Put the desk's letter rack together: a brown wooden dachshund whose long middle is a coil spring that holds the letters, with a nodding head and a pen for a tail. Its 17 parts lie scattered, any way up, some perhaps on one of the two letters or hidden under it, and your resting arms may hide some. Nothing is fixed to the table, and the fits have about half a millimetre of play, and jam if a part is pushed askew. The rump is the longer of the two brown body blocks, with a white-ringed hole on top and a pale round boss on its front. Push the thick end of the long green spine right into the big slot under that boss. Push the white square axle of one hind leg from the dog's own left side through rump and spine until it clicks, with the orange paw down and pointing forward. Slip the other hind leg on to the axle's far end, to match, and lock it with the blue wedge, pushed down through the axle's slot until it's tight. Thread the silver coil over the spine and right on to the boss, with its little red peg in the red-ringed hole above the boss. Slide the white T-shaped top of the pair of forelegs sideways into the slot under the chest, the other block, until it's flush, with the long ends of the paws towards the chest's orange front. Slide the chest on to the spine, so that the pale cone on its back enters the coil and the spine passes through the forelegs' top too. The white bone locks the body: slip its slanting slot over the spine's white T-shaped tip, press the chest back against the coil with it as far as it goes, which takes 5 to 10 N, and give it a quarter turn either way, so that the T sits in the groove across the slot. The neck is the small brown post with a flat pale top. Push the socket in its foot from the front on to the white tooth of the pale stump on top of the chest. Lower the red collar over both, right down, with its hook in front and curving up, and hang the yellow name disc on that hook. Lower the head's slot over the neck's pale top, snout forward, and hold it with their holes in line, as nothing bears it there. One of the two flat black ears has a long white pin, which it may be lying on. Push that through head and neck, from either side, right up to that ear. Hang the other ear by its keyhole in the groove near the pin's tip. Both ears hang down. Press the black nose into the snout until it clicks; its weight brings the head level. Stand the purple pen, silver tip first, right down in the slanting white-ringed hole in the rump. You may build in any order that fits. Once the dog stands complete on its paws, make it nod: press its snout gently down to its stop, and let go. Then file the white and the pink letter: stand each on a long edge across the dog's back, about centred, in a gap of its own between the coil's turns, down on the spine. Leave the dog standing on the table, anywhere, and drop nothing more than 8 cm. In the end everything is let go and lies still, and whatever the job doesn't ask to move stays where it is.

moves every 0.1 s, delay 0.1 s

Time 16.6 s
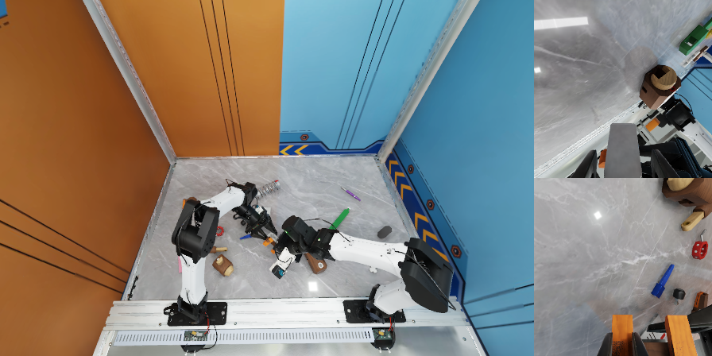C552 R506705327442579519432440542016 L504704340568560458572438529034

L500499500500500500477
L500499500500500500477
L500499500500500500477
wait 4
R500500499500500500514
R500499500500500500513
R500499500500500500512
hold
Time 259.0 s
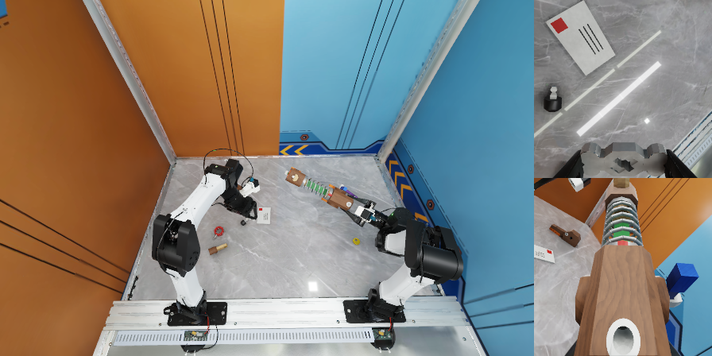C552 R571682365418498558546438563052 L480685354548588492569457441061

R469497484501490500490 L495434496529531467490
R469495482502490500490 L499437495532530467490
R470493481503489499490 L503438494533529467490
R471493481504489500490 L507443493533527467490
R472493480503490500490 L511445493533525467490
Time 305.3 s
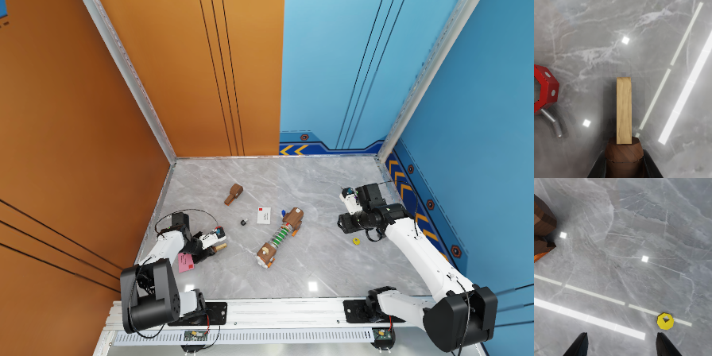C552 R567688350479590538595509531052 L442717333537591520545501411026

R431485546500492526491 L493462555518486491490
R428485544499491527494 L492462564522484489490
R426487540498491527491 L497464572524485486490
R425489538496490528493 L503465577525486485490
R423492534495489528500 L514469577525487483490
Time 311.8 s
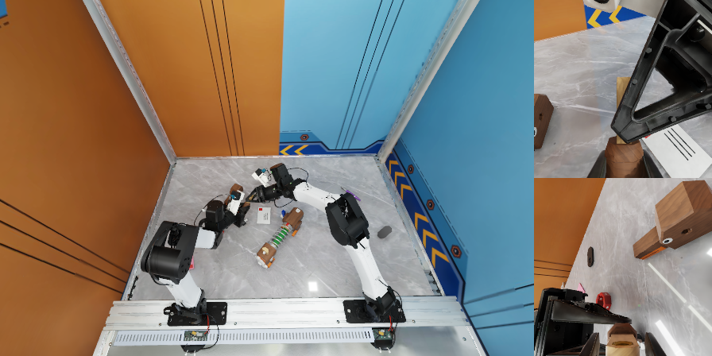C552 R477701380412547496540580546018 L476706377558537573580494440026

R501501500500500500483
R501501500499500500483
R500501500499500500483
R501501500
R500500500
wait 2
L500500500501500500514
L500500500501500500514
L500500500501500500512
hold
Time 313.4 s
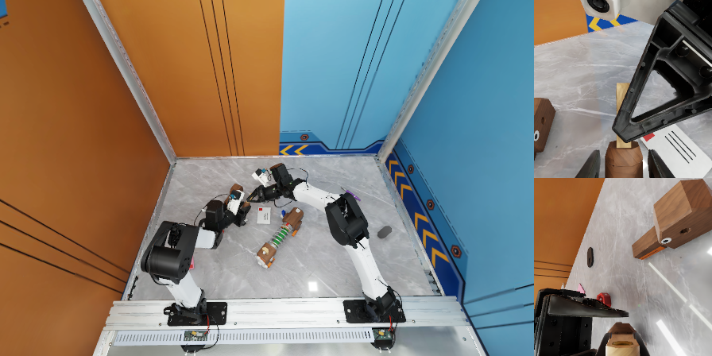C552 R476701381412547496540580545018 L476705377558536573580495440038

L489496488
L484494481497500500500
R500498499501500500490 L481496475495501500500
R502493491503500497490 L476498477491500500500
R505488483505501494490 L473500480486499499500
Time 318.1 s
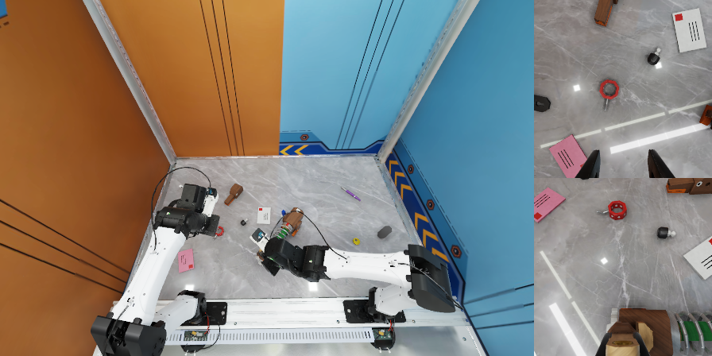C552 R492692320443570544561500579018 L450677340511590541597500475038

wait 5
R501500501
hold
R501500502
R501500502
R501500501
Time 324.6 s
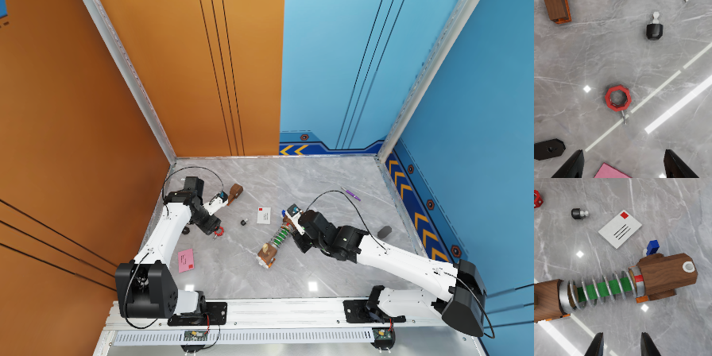C552 R529685340466577553580494560030 L445694349516597519569503428064

R569509511489512495500 L498525509499533499500
R569510506488512496500 L499525507500531498500
R567510497486512497500 L502524505500527497500
R566510491486512499500 L504525503500523497500
R555509484487510501500 L506524500499516497500
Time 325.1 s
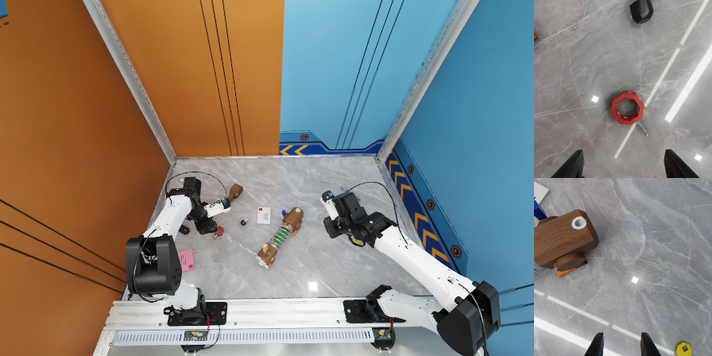C552 R562688347486586549593494536030 L442704354521597512542502409064

R545507481489508502500 L508523497499510497500
R526506482491504503500 L508519493498506497500
R514504485493501503500 L508515492497504498500
R501503489496498504500 L507510492497503498500
R496501493498497504500 L507509491496503498500
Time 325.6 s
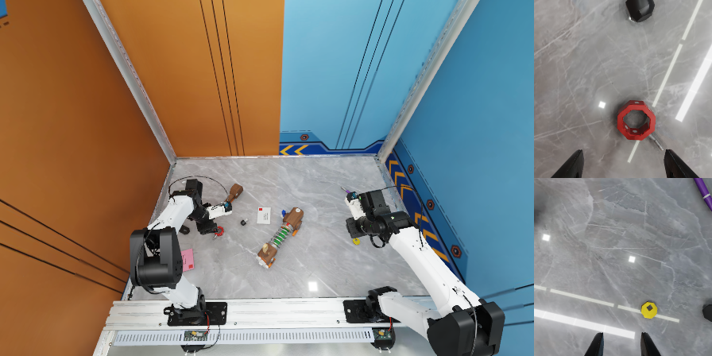C552 R577690343493591542597496525030 L443709356523597513536504407064

R492500495499497504500 L506508489496502498500
R492499497499497504500 L506508488495502498500
R493499497500498503500 L506508487495502498500
R493499498500498503500 L506508487495502498500
R494499499500498503500 L506507489495502498500
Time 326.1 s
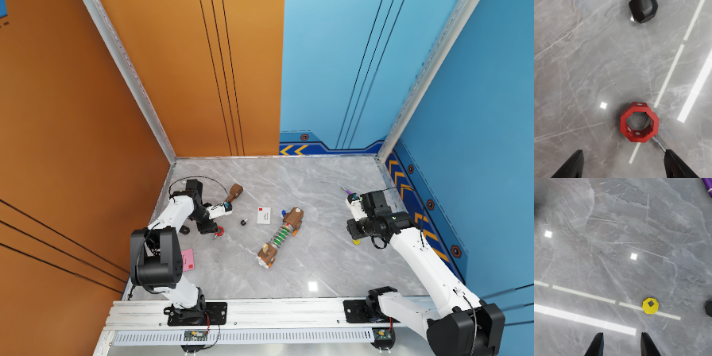C552 R577690342491591541597497526030 L443709356523596513535504407064

R496499499 L505504492497502498500
R497499499 L502502495
R498500500 L501501496
L500500498
hold
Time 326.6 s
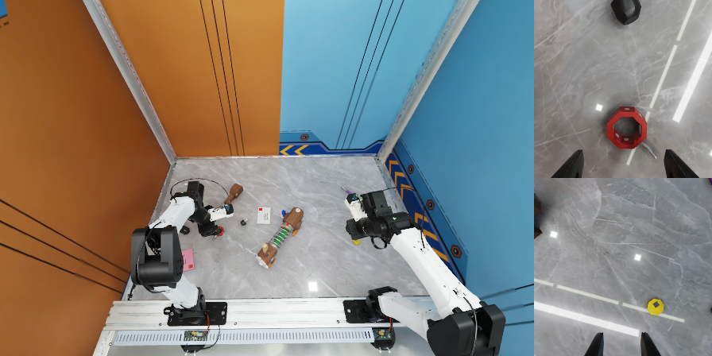C552 R576690342489591540596500527030 L444711354525596510533501406064

hold
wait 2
L501504500
L503508501
L505513502
L506515505
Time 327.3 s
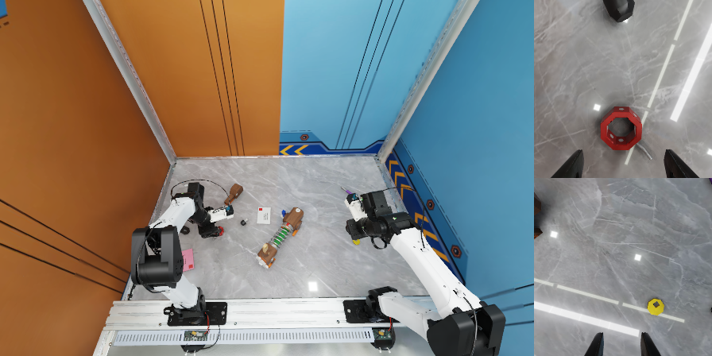C552 R576690342489591540596500527030 L445713352525596508533499406064

L505515507
L504513509
L502511509502498501500
L501510509502498501500
L500508507502497501500
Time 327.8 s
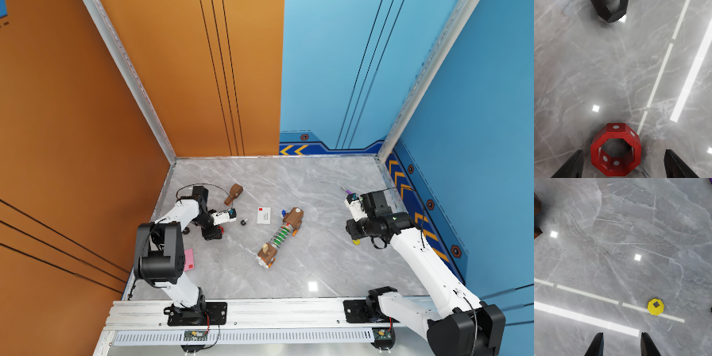C552 R576690342489591540596500527030 L447718352526596507532498405064

L499507506502497501500
L499504506502498501500
L499503507
L499502506
L499501505
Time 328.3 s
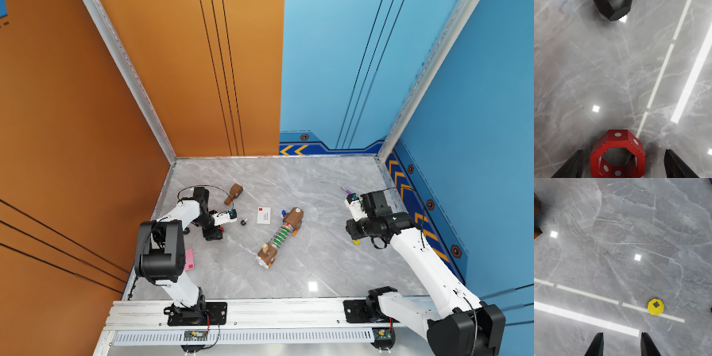C552 R576690342489591540596500527030 L447720353526596507532499405064

L499501505
L499501505
L499501504501498501460
L499501503501498501460
L499500502501499501460
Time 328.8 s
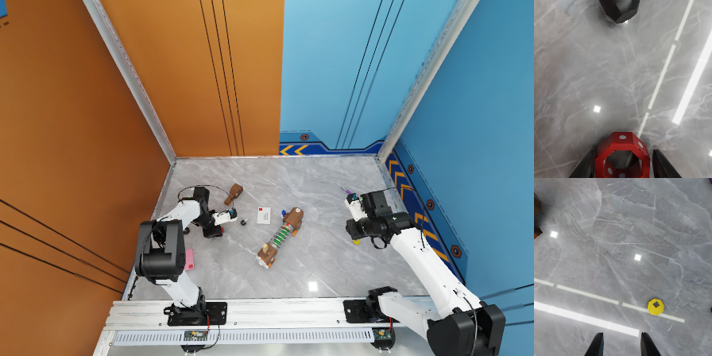C552 R576690342489591540596500527030 L447720354525596509533500406039

L499500501500499501462
L499500499500500501462
L499500499500500501462
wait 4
L499496500
L500493502
L503481500
L506470498499501500490
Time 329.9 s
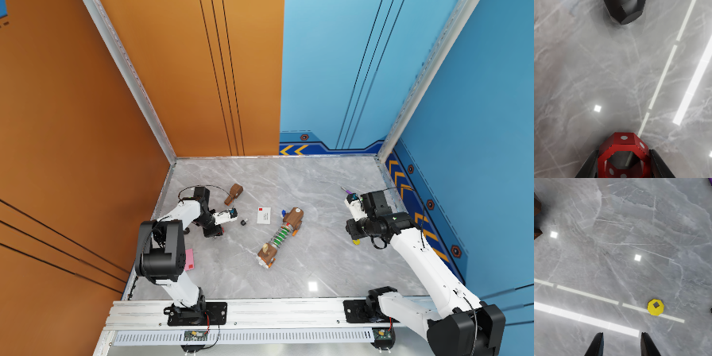C552 R576690342488591541596500527030 L447720354525597509534500406039

L521456487497504499490
L533446479495507499490
L543444463491509499490
L544447452488510500490
L541449444487508502490
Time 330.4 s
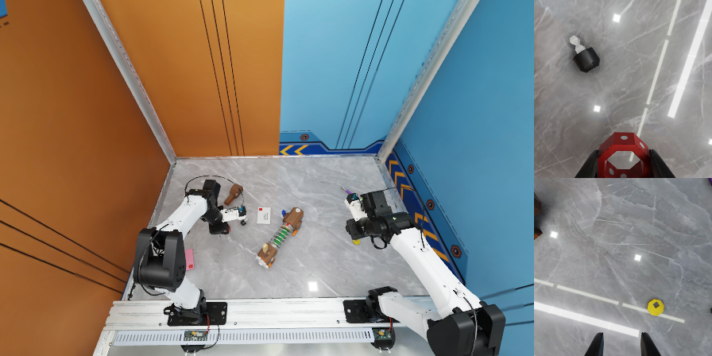C552 R576690342488591540596500527030 L460704347524597501521495402039

L538448442487508503490
L540444448492505503490
L541443454497503503490
L546444466503499500490
L550446476507496498490
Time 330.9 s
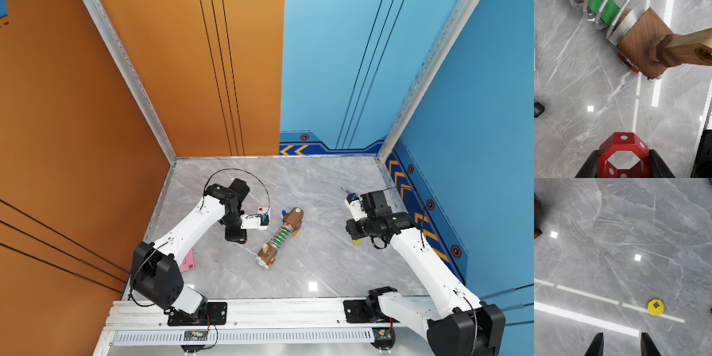C552 R576690342488591540596500527030 L481685329520598492506490401039

L546454484508493495490
L542462487508492494490
L526482492504492495490
L515496497503493496490
L507502502502494497490
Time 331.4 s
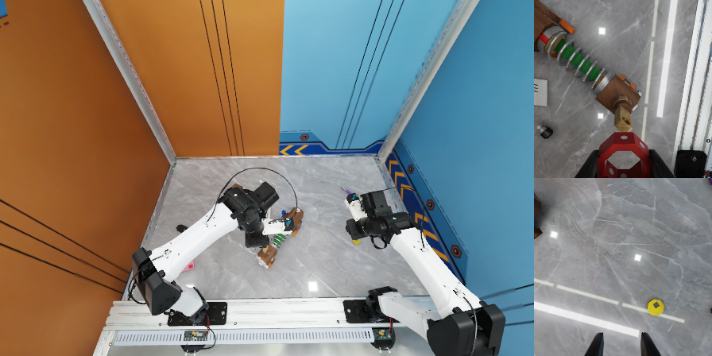C552 R576690342488591540596500527030 L496675323524597500508498400039

L504503504502496497490
L504497504503498496490
L504494504503499496490
L503493503503499496490
L503492502502499496490
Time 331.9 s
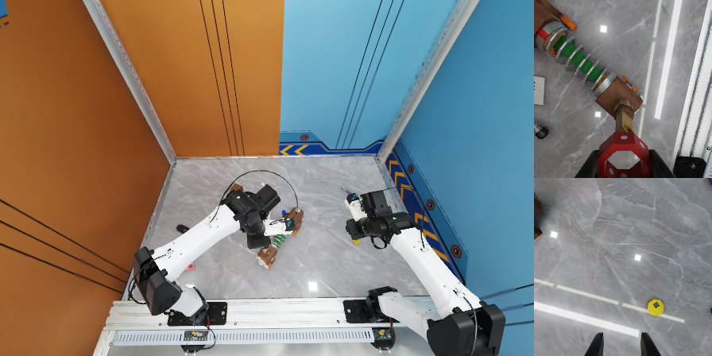C552 R576690342488591540596500527030 L497677323523597501512498401039

L503492502502499496490
L502492501502500496490
L502493501502500497490
L502495501
L502497500
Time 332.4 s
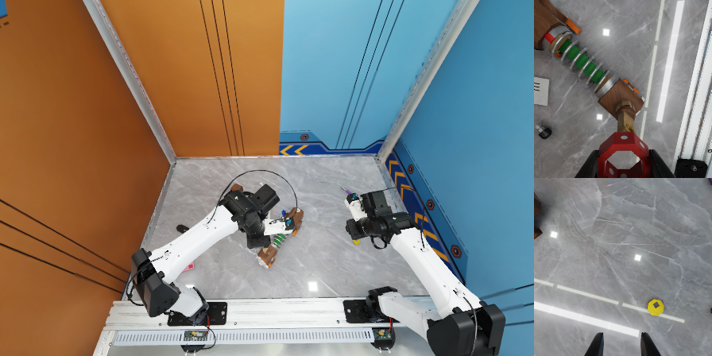C552 R576690342488591540596500527030 L497676323525597503512500401039

L502499501
L502499500
L502499501
L501499500
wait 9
L501501499500500499490
L501503499
L501506498501500498490
L501510497
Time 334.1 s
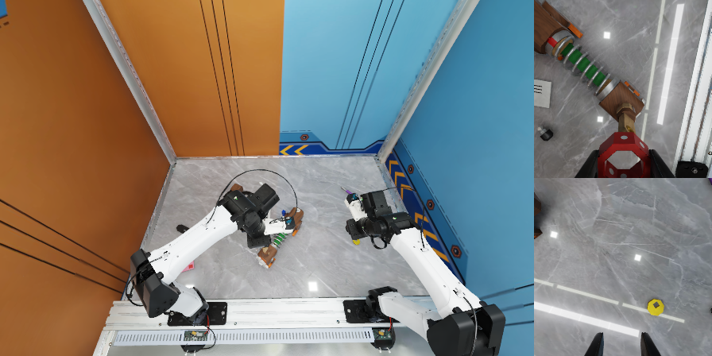C552 R576690342488591540596500527030 L498675324527596504512500401039

L499516497
L500520498
L500519499
L500515499
L500510499
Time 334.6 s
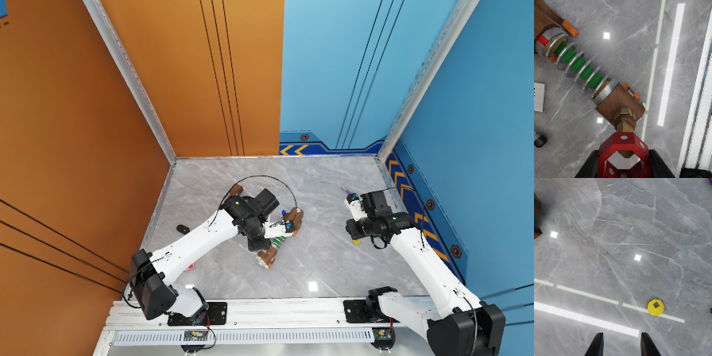C552 R576690342488591540596500527030 L498682323527596503512500401039

L499508499
L498510498
L498512498
L498515498
L498516498
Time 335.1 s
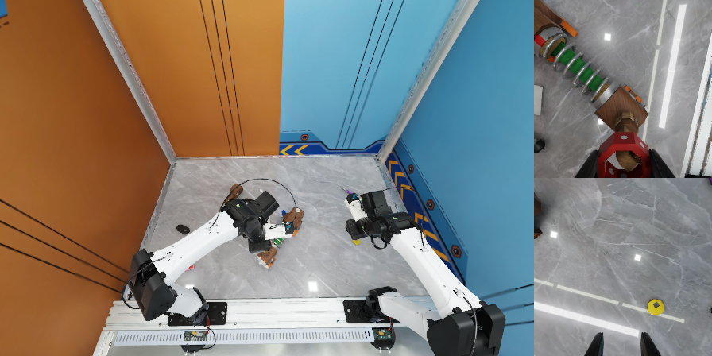C552 R576690342488591540596500527030 L498684324528596504512501401039

L498518499
L498519499
L499516499
L499512499
L499507499
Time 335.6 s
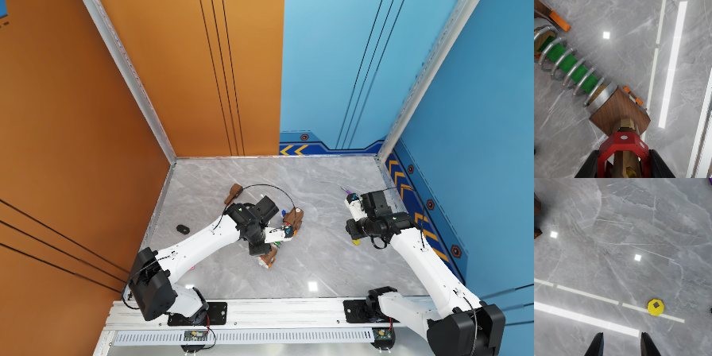C552 R576690342488591540596500527030 L498690323527596503512500401039

L498505499
L498505498
L497505497
L497504497
L497504498
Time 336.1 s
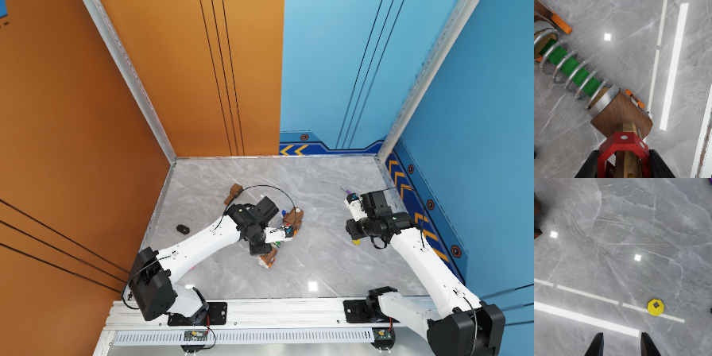C552 R576690342488591540596500527030 L498691324528596504512501401039

L497503498
L498502499
hold
hold
hold
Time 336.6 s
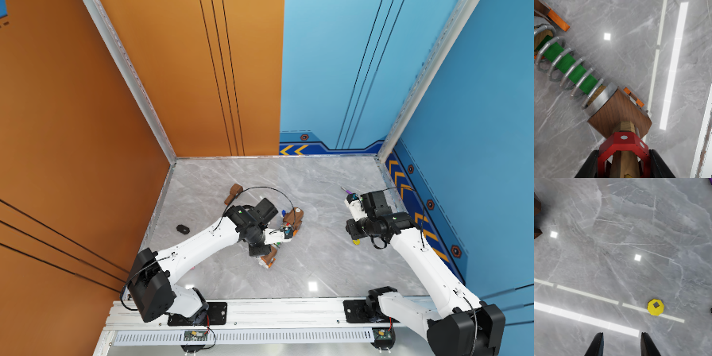C552 R576690342488591540596500527030 L498692323528596504512501401039

hold
hold
L500501500499499499490
hold
L501502500
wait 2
L500501501
L500502501
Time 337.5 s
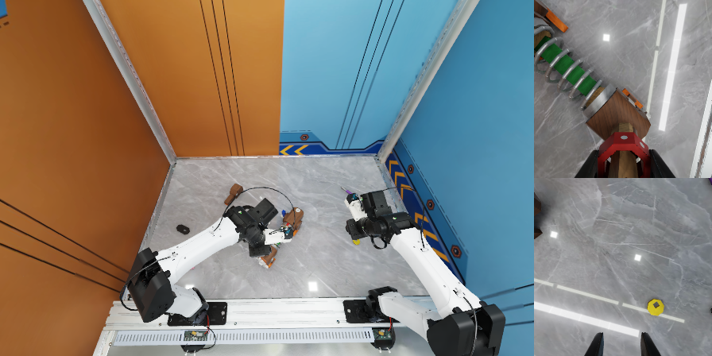C552 R576690342488591540596500527030 L498692323529596504512500401039

L500502501
L499502501
L499502501
L499502500
L500502500
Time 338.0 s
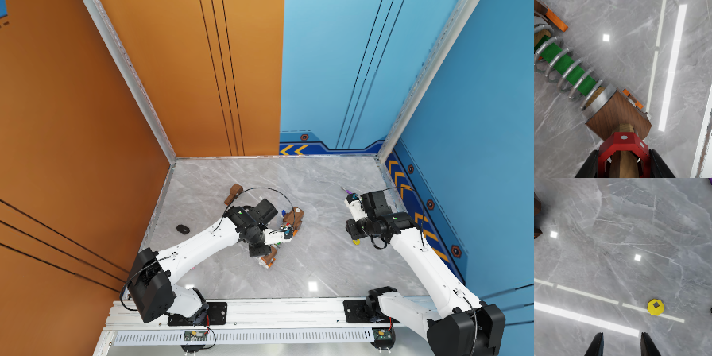C552 R576690342488591540596500527030 L498693323529596503512500401039

hold
L500503500
L500506500
L499509500
L499510500499500501490
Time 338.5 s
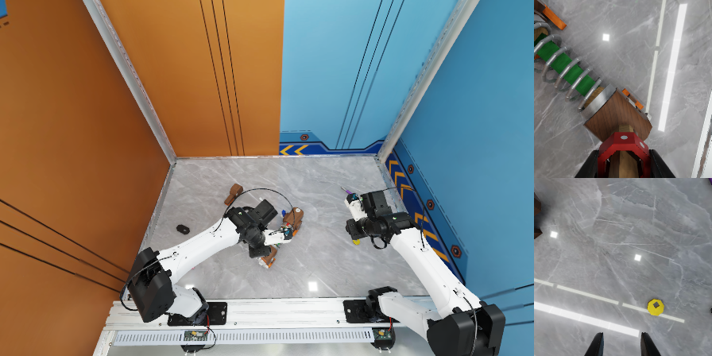C552 R576690342488591540596500527030 L498694323529596503513500401039

L499512500
L498515500
L498517500
L498516500
L497512500499500503490
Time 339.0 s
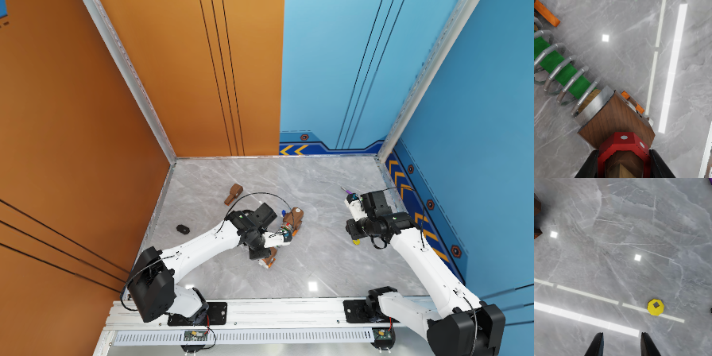C552 R576690342488591540596500527030 L498699323530595503513499401039

L497509500499500503490
L497508500499500503490
L496509499499500504490
L496509499499500504490
L496508499499500504490
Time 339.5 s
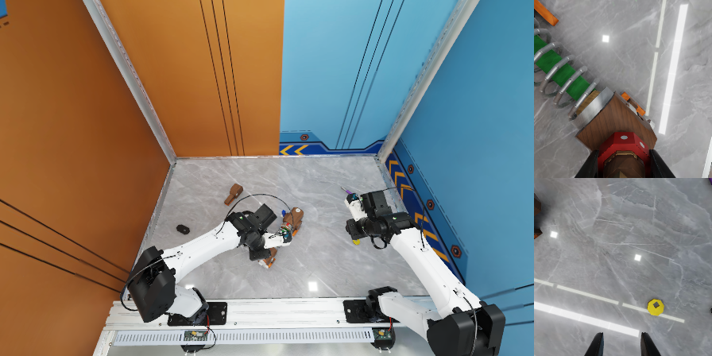C552 R576690342488591540596500527030 L498700323530595503513500401039

L498506500499500503490
L499505501
L499504501500500502490
L499504501
L499503501
L499503501
L499503501
L499503501
L499503501
L499503501
L499503501
L499502501
hold
hold
L499502501
L499501501
L500501501
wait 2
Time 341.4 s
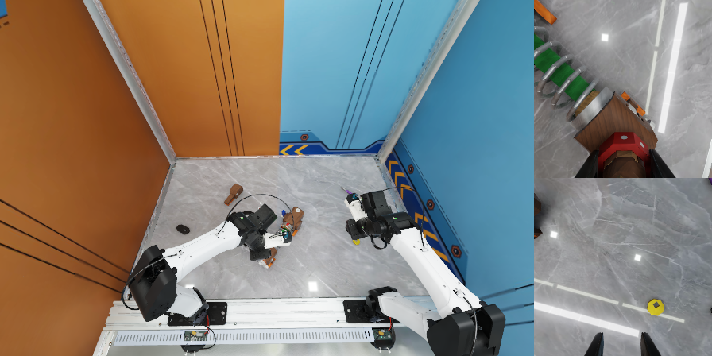C552 R576690342489591540596500527030 L498700323529596503513499401039

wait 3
L499501501500500500514
L500501501500500500513
L500501500500500500512
L502497499
L502495498
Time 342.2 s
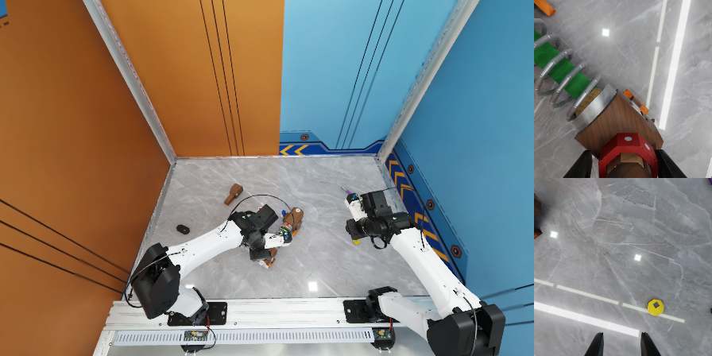C552 R576690342489591540596500527030 L497702323526596503513500401051

L502495498
R501502500499503500505 L502492499
R501504500499505500505 L502489499
R504509501498513500508 L500481500
R506513501497519500505 L498472501
R508517502497526499507 L493455501
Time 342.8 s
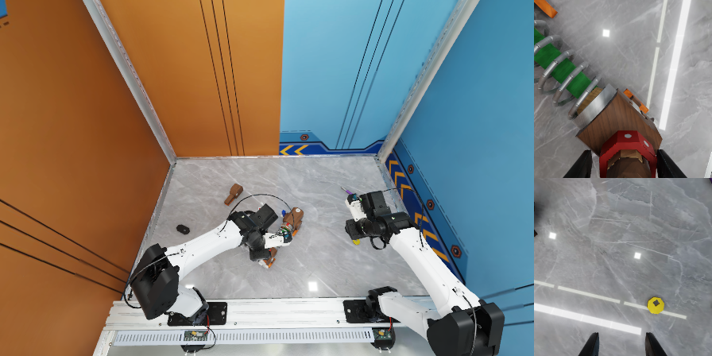C552 R576692342491591539598500522038 L497700324527596503513500401051

R511517503498530499505 L487443499
R512517502500533499507 L477433494
R514516501502535498505 L469430487497500500500
R514516498504535498507 L459459497496487501500
R515515496505535497505 L452489508496473500500
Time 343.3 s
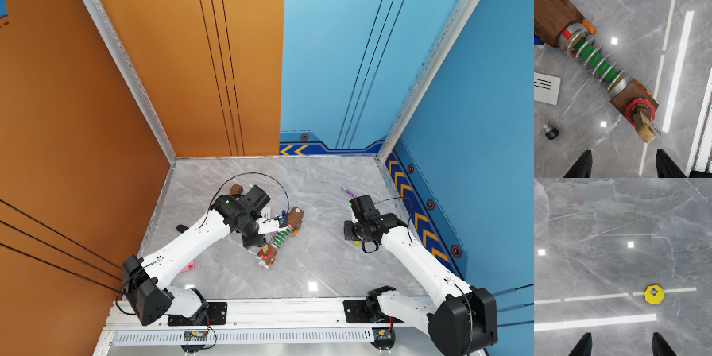C552 R579699341506593536599498489049 L493676327531595510517504402051

R516514494507535497500 L447514516496463500500
R517512494509534497500 L448523521497458499500
R517511494510531497500 L451521526501456497500
R518510496511529497500 L452518529505454495500
R517511500510524497500 L452517526507454494500
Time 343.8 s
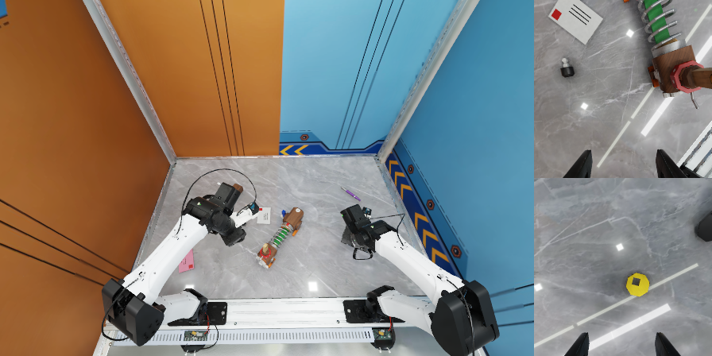C552 R583707337522591535589496454053 L471681333524595520561501420051

R517512504510520497500 L451517524508454494500
R514512508508513497500 L457514520508459494500
R513511509506508497500 L462511518507464495500
R510507509505505498500 L473507514506474496500
R509503508504504498500 L481504511505481497500
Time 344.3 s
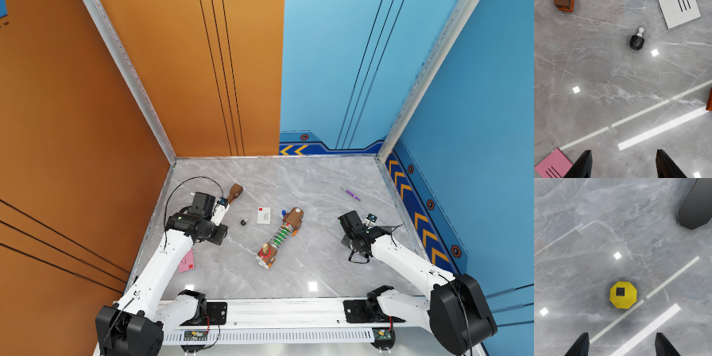C552 R587713338529588537579499439053 L452689338513592537594500465051

R506500506503502498500 L490501508504488498500
R505499504502502497500 L495500506503493499500
R505499501501501497500 L497499504502496500500
R506499500500501497500 L497500503502497500500
R506499499500501497500 L497500502
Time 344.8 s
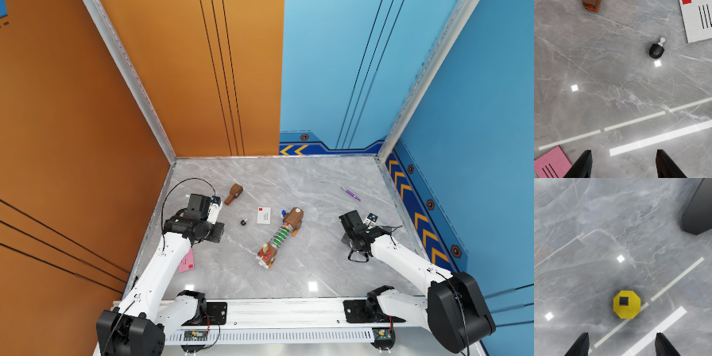C552 R588713340529588538578501438053 L451689340512591540596499473051

R505499499500501497500 L497500502
R504500499 L497500501
R503500499 L498500501
hold
hold
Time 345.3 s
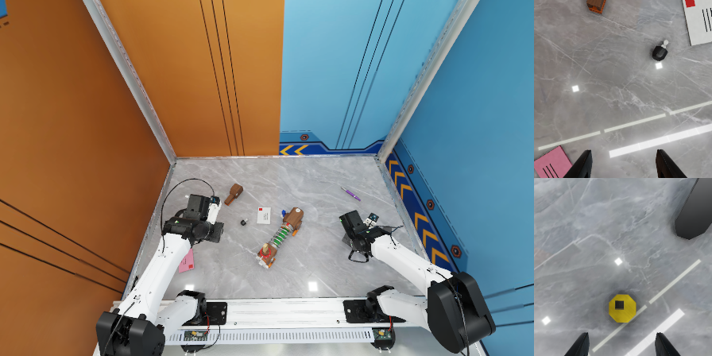C552 R589713340532587539578500437053 L450689340511590542597500475051

hold
hold
R502504502
R504507504
R505511507
R504512511
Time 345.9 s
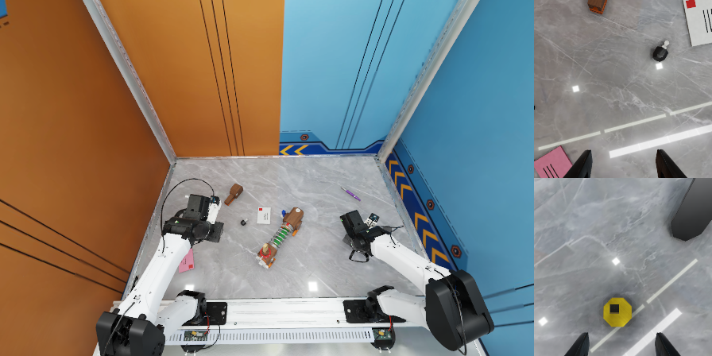C552 R591715340534587536577497436053 L450689340511590542597500475051

R502512513502499502500
R500510513503499502500
R497509511503498503500
R495507509503498503500
R495506507503498503500
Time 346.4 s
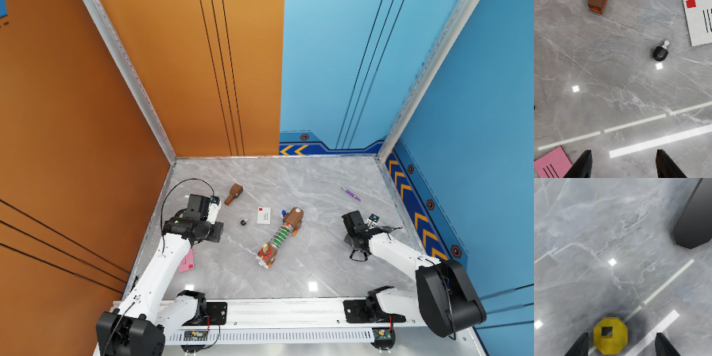C552 R593720342535586536577496436053 L450689340511590542597500475051

R494505506503498503500
R494504506502499503500
R494502505502499503500
R494501505502499503500
R495501503501499503500
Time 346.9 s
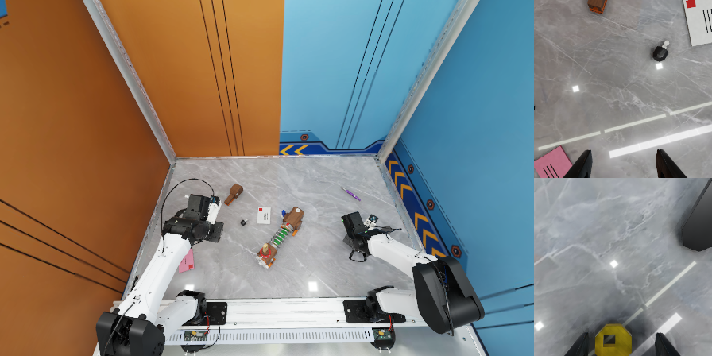C552 R593721342535586538577497436053 L450689340511590542597500475051

R495501503501499503500
R495501503501499503500
R495501502500499503500
R496501502
R498500501
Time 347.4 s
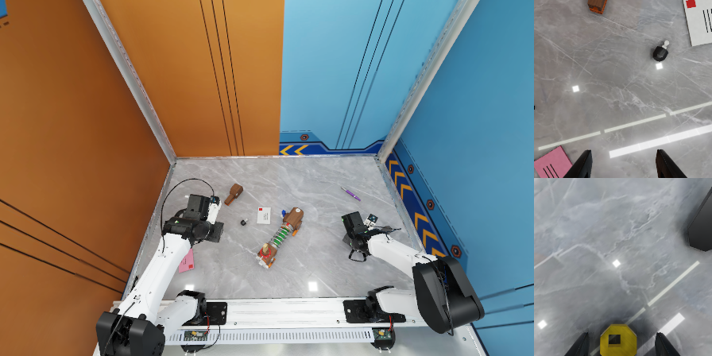C552 R592721343533586538577499437053 L450689340511590542597500475051

hold
hold
hold
R499500500500500500460
R499500500500500500460
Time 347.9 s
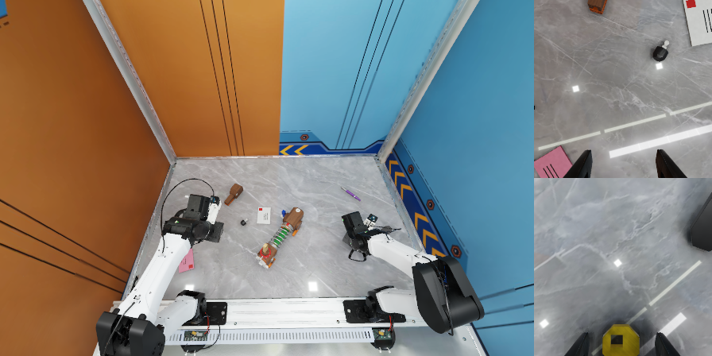C552 R592721343532586539578500437044 L450689340511590542597500475051

R500500499499500500466
R501500498499500499474
R501500498499500499474
R501500498499500499474
R501500498
hold
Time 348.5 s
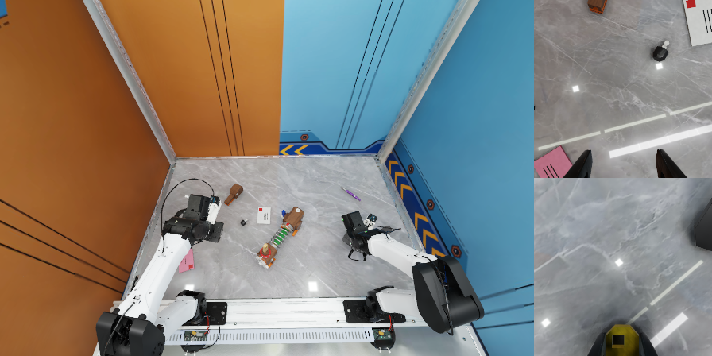C552 R592721344531587539578500437027 L450689340511590542597500475051

hold
hold
hold
R501496500 L499499497
R500493500 L499497495500498500500
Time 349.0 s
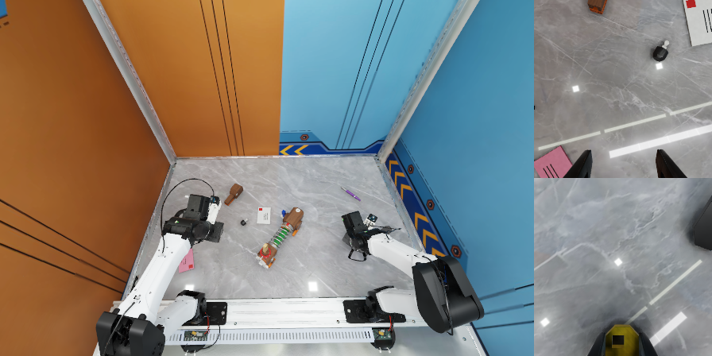C552 R592721343532587538578499437027 L450689340511590542597500475051

R495483502500498500490 L497493487500495499500
R490473505500495499490 L495490479500492498500
R471465508499485497490 L491489472500489497500
R455462509497477494490 L488490467499488497500
R445465503494470490490 L481496469497487498500
